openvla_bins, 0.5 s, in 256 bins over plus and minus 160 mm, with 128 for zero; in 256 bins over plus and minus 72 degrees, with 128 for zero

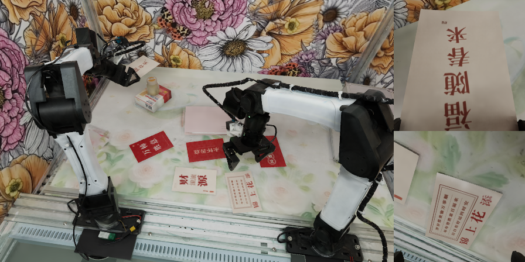R 146 97 745, -6 79 61, 92 -20 34, 95. L -256 -211 904, 43 -3 90, 82 44 -37, 89. Camera 723, 0 -66 -76

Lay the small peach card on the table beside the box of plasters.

129 152 147 132 139 134 255 66 154 191 127 121 121 226
